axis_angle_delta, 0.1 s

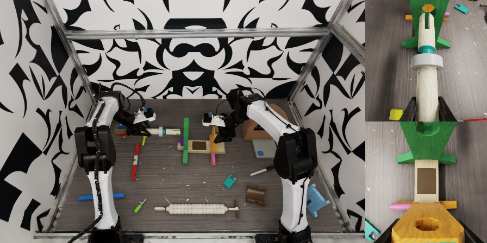R 412 -86 129, 3 50 -87, 100 -3 1, 68. L 425 213 134, -4 -71 -71, -100 3 3, 26. Camera -126 59 882, 63 0 -78, 0 -100 0

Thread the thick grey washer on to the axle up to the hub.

right gripper: 6.6
left position: -0.2 -0.6 0.0; rotation: 0.36 0.88 -0.30 1.3; gripper: 1.2
